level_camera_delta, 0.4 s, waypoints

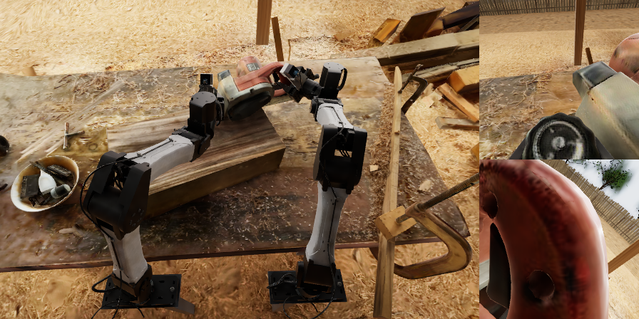R 144 619 738, -68 15 71, 55 -54 64, 50. L -103 605 635, 0 22 98, 100 7 -2, 50. Camera 826, -1 84 54, 100 1 0

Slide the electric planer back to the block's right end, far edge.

R541477508510509493460 L544515504497510495494
